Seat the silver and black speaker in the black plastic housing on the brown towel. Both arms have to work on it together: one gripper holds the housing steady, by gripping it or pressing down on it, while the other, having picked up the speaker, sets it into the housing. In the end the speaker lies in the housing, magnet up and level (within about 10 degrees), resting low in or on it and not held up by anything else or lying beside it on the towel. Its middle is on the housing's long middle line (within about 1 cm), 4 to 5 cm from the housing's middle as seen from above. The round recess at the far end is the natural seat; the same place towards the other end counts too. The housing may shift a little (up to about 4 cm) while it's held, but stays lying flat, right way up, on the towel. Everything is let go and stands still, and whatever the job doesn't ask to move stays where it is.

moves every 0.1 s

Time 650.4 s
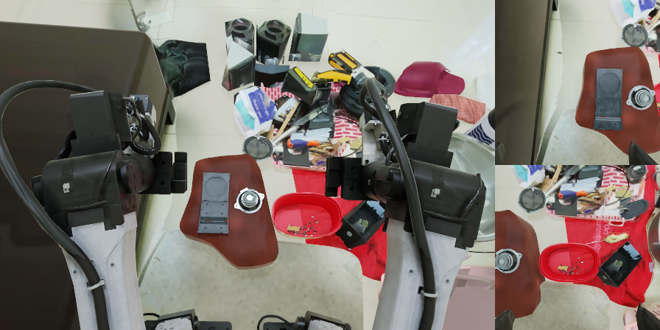C564 R555632313502587549600500497092 L466632317502587549600499497092

R491507502497500500468 L505508497501499498460
R481514504494500500468 L510517494501498496460
R466527508489501501485 L518529488502496493460
R457537510485503501500 L526534483504495490460
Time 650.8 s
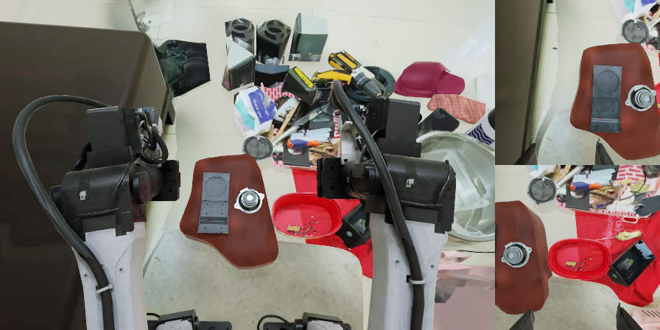C564 R546638315498591542600501502061 L469641316504587548600496500031

R454543512483505500500 L529540480505494488460
R454544512483507500500 L529543481505493486479
R456544512484508499500 L528546482503493485500
R456544512484508499500 L528547483503492485500
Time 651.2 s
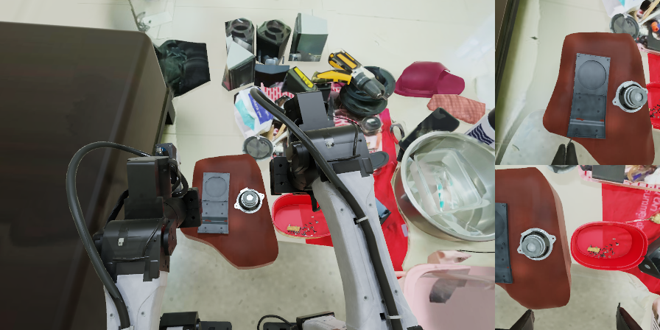C564 R528653317499598521600501503061 L477657310510584554599485505000

R456546513484507499500 L526548485503492485500
R456547514485506500500 L523549486502492485500
R461544513487506500500 L516545489502492486500
R465539511489505501500 L513541491501493487500
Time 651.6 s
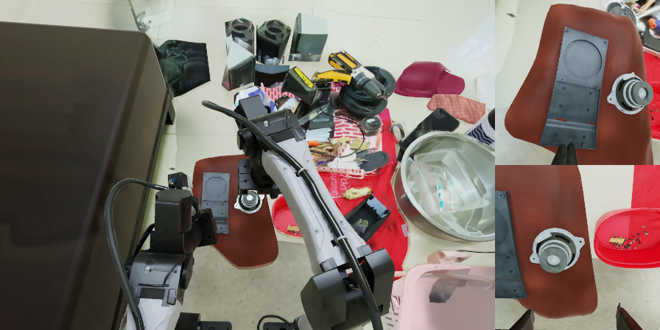C564 R515670319503600501600497501061 L483674307516580558595473512000

R474528509495504502500 L509529494501496491500
R479519509499503503500 L508521496500499494500
R487508505501503502500 L506509499501500496500
R492506501 L506502499501501497500
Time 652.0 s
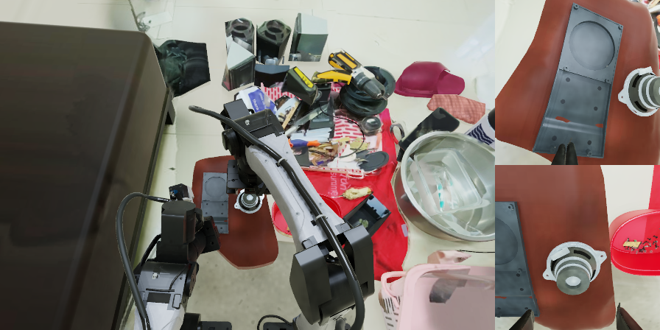C564 R510675321502600498600498498061 L484682305517580558594468516000

R494505501 L506498500502502497500
R495504501 L505497500502502498500
R495504501 L505497500502502498500
R495504501 L505497500502502498500
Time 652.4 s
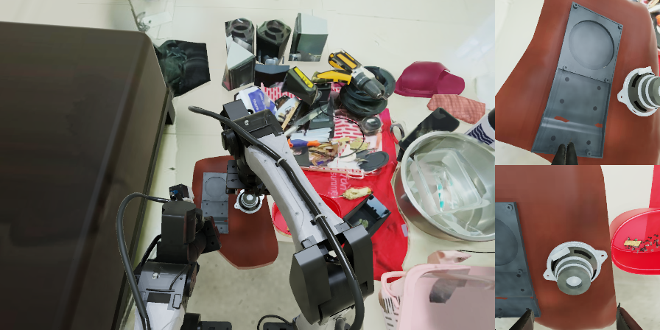C564 R510675321502600498600498497061 L484682305518579558593468516000

R495504501 L505497500502502498500
R495504501 L505497500502502498500
R496504501 L504497500502502498500
R498502500 L504497500502502498500
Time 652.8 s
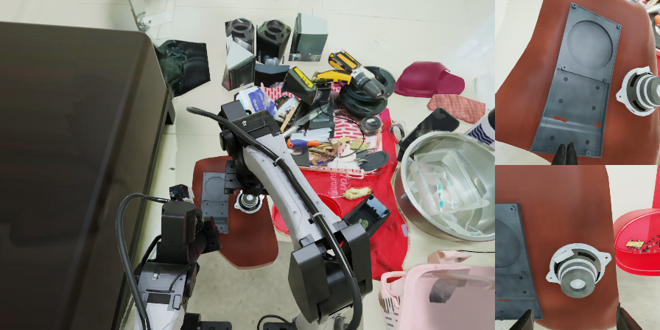C564 R509676322502600498600498497061 L485682305518579558593467515000

L504497500
L503498500
L503498501
L503498501
L503498500
L503498500
L503498500
L503498500
L503498500
L503498500
L502499500
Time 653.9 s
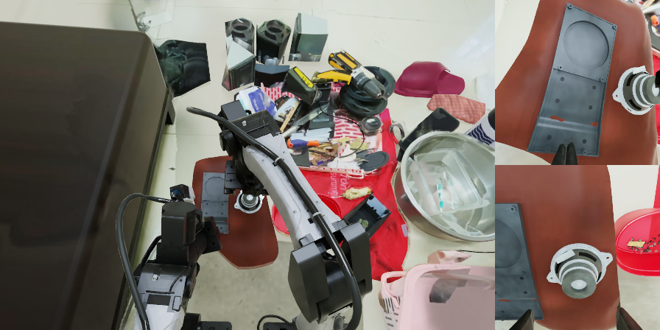C564 R509676322502600498600498497061 L485682305519578559593466514000

hold
hold
hold
hold
R501512497 L502508499
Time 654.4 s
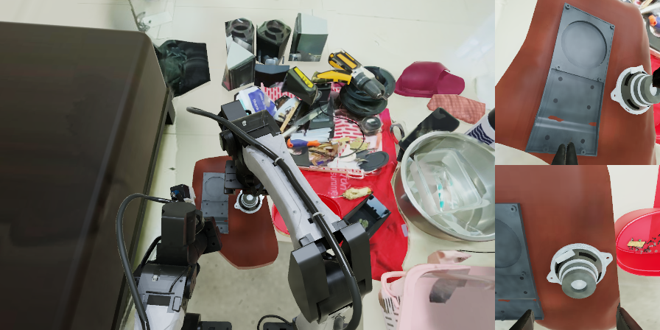C564 R509677322501600498600498497061 L486682306520578559593466513000

R502524493 L504516497
R503527492 L504521496
R502521494 L501520497
R501510498 L498516499
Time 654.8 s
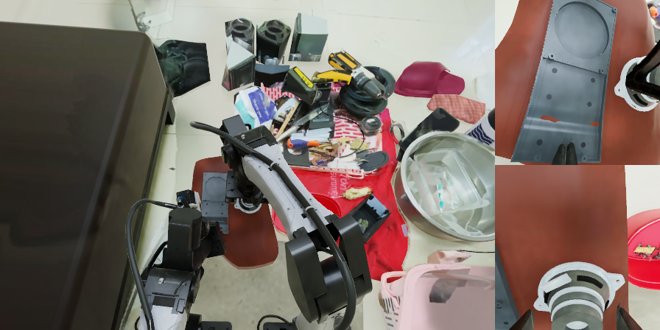C564 R510688320502600496600498497061 L488688305523577559593464511000

R501504498 L497513500
R500498500502499501462 L497508500
R500496501502500501462 L496506499499498502500
R500495500502500501482 L496506498498498502500
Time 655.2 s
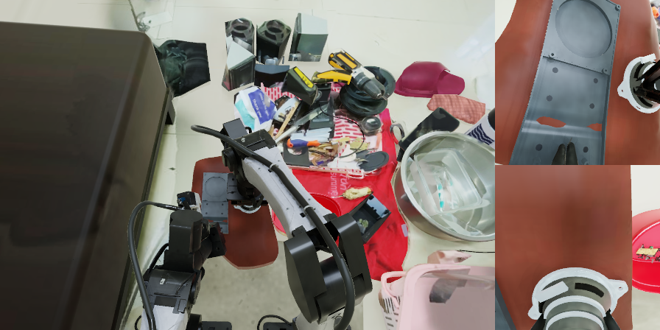C564 R510689320502600496600498497036 L488689305523577560592464511000

R500495500502500501487 L496505498498498502500
R500495500502499501487 L496505498498498502500
R500494500502500501487 L496505499498498502500
R500482500 L496509499498498502500
R500471500 L496512498498498502500
R493464506503500501490 L496513497498498502500
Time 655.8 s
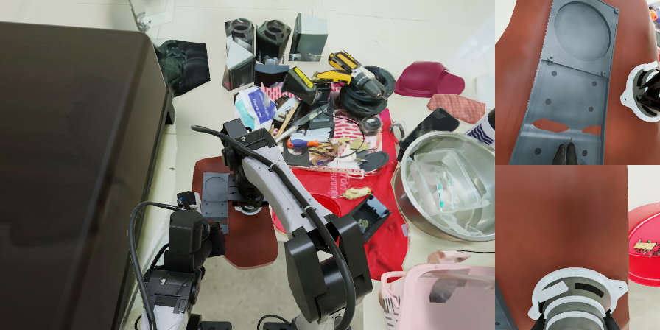C564 R510687318503600494600497497036 L488689306523575562592463511000

R485461514505500502490 L496514496497498503500
R473469521505500502490 L496514495496498503500
R466480524503500501490 L495513495495498503500
R462495525 L495510495496498502500
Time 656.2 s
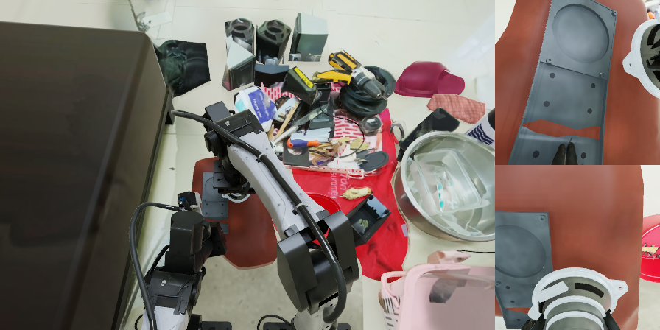C564 R501679324502600497600498499036 L488689306523574563592463510000

R462501524 L495506495496498502500
R470505519 L495505495496498502500
R477507515502502501490 L495504495496498503500
R488502510502502501490 L495504495496498503500
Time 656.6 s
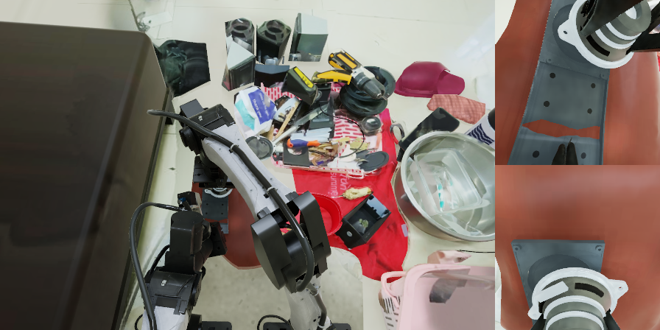C564 R492684328503600495600497499036 L488689306523574563592463510000

R494496508502502501490 L495504496496498502500
R496492509503501502490 L495504496496498502500
R496491508504501502490 L495503497496498502500
R497492507503501502490 L495503497496498502500
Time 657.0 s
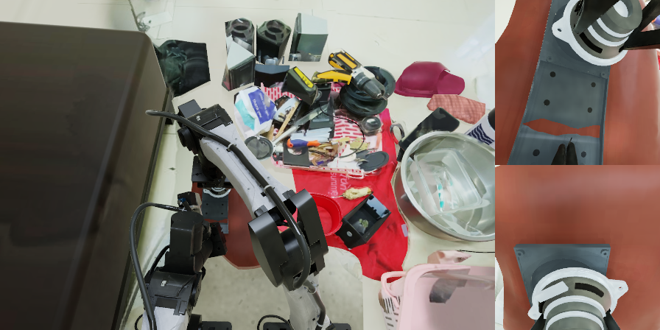C564 R491684328503600495600497498036 L488689306523575562592463510000

R497492506503500501490 L495503497496498502500
R498492506 L495502497497498502500
R498492506503500501490 L495502498497498503500
R498492506503500501490 L495503498497498503500
R498492506 L495503497497498502500
R498492506 L495502497497498502500
R498492506 L495503497497498502500
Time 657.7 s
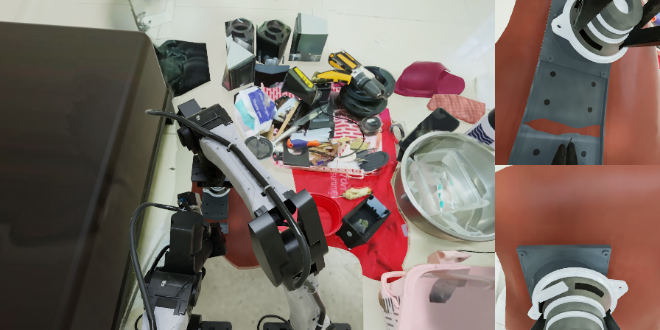C564 R491684329502600496600498498036 L488689306523575562592463510000

R498493505 L495504497496498502500
R499496503 L495504497496498502500
R500498501 L495503497496498502500
L495503497497498502500
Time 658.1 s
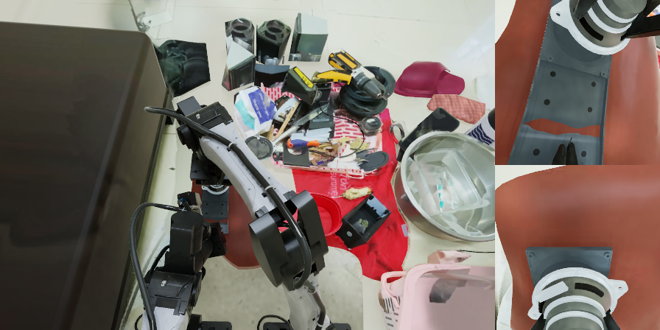C564 R490683330501600498600499498036 L488689306523575562592463510000

L495502498497498503500
L495503497497498503500
R499505500499500500490 L497503499498499501500
R498511500498500499490 L500502500500500500500
R497517500496500498490 L500503499
R497522500496500497490 L499504498
R497520500496500498490 L499506498
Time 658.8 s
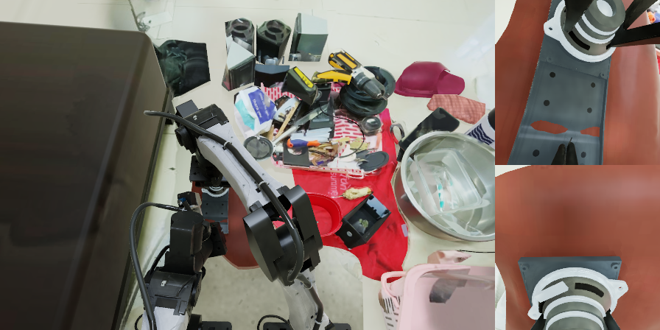C564 R489687330504600494600496498036 L488689306523574563592463510000

R499514500497500498490 L499506498
R500512499 L499506497
R500514499497500498490 L498506497
R501514498497500498490 L498506497
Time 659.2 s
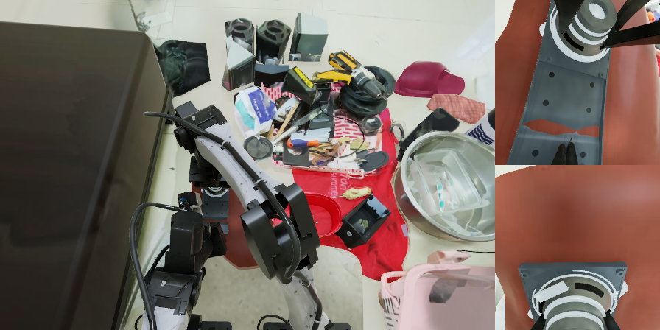C564 R489688330504600494600496498036 L488689306523574563592463510000

R501515498496500498490 L498505498
R501509499498500499490 L498505498
R501503499500500500490 L498505498
R501503499 L498505498
R501503498 L498505498
R501503498 L498504498
R501503498 L499504498
R501503498 L499503498
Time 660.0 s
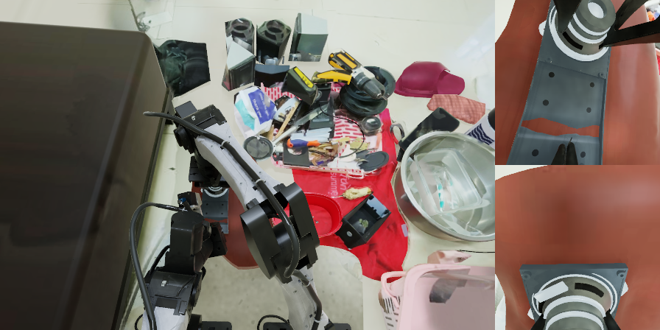C564 R489689330504600494600496498036 L488689306523574563592463510000

R501503498 L498503498
R501503498 L498503498
R502503497 L499503498
R502503497 L499503498
R502503497 L498503498
R502502497 L498503498
R502502497 L499503498
R502502497 L498504498
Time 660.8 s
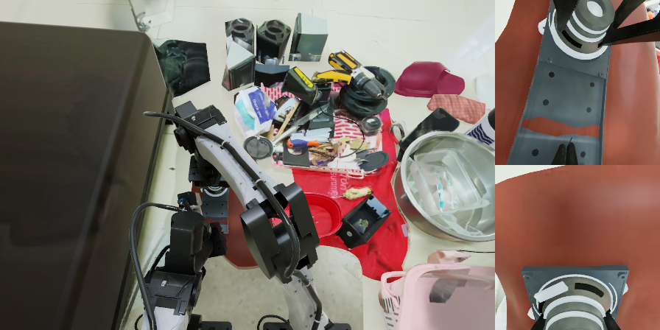C564 R489689330503600494600496498036 L488689306523574563592463510000

R502502497499500499518 L498504498
R502502497498500499518 L498503498
R502502497499500499512 L499503498
R502502497 L499503499
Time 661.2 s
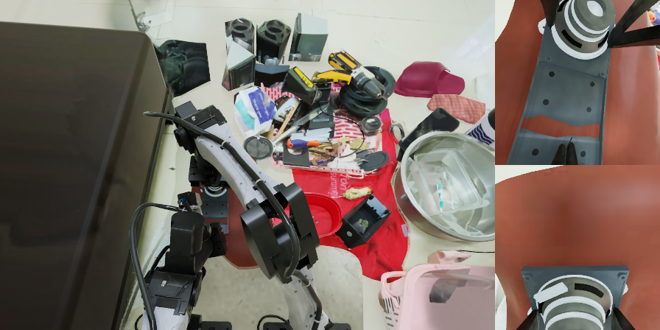C564 R489689330503600494600497498053 L488689306523575562592463510000

R502502497 L498503499
R502502497 L498503499
R502489498 L500494500502500500500
R502476499 L501487502505500500500
R505456500506500500500 L501477503510500499500
R508444503515500502500 L500467504515499498500
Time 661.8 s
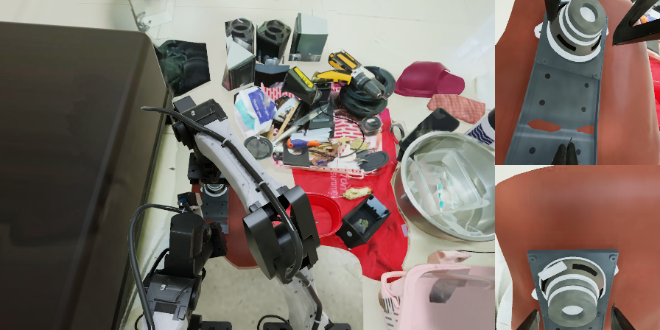C564 R489683330503600495600497498053 L489686306524571566592462507000

R520440497520500501500 L499460503518499497500
R529437493525500500500 L499460501518499497500
R531453491522500499500 L499465499516499497500
R531470493518500497500 L498469499514499498500
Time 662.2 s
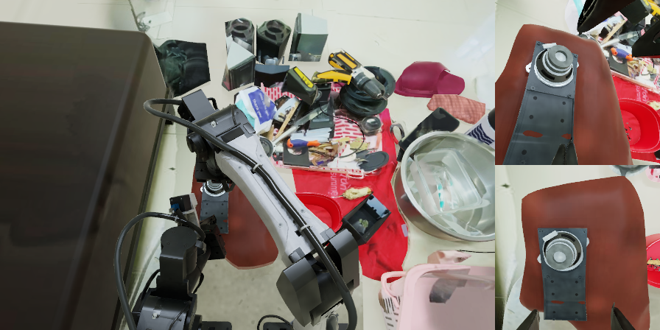C564 R495665327498598519600503497053 L489674306526555580591458499000

R518491499508500495500 L499484499507499499500
R505503503500500495500 L499497501500499500500
R501506505499500496500
R502505506499500496500
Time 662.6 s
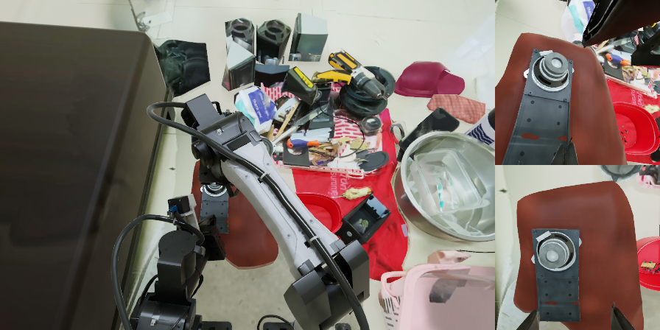C564 R497665327499598521600501497053 L489673306526553581590457498000

R503500505500500497500 L499498501
R503498504 L499497501
R503498504 L499497501
R503498504 L499497501
R504498504 L499497501
R504498504 L499497501
R503498504 L499497501
R503498504 L499497501
R504498504 L499496501
R503498504 L499496501
R503498504 L499496501
R503498504 L499496501
R503498504 L499496501
R504498504 L499496501
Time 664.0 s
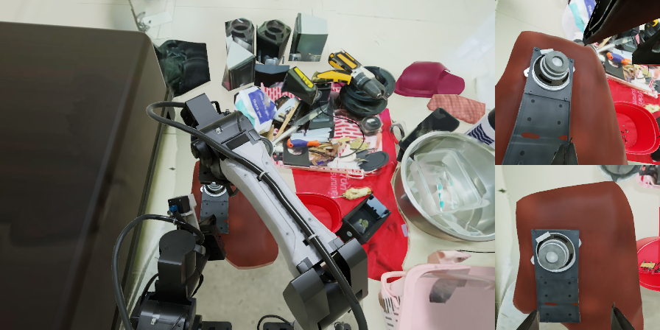C564 R497665327500598521600500497053 L489673306526553580590457499000

R503499504 L499496501
R503499503 L499496501
R503499502 L499495501
R502499501 L499495501
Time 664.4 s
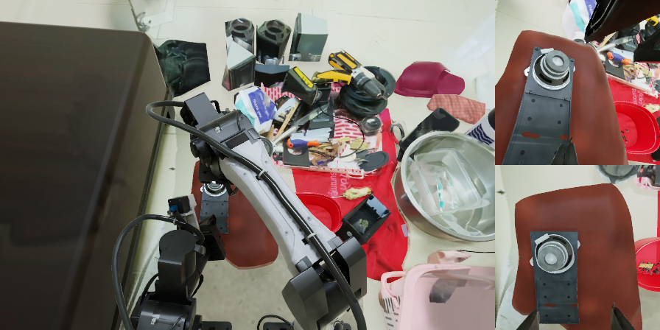C564 R497665328501598521600500497053 L489673306526553580590457499000

R502499501 L499495501
R502499501 L499495501
R502499502 L500495501
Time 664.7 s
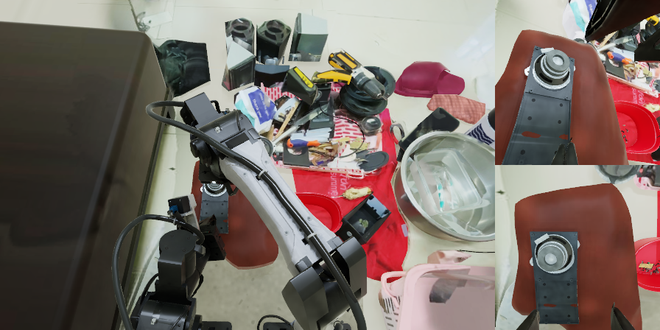C564 R497665328501598521600500497053 L489673306526554580590457499000

done
